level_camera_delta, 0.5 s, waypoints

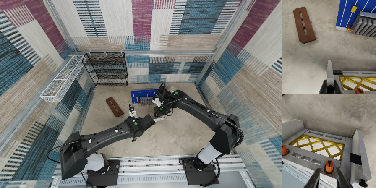R 107 639 329, -32 95 4, 88 28 38, 27. L -59 655 292, -19 75 64, 96 0 29, 10. Camera 799, -1 77 63, 100 1 0

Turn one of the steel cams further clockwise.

R501516498498506504495 L500500500500500500494
